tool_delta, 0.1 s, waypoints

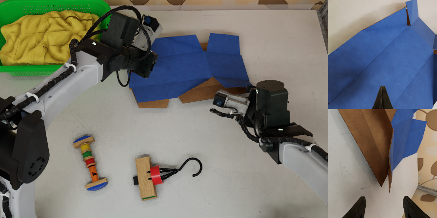R 226 755 361, -5 67 74, 24 -71 66, 55. L -37 724 457, 50 77 40, 79 -21 -58, 0. Camera 834, -1 92 40, 100 1 0

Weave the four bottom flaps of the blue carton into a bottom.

R508512499497506502499 L500502499499500500500
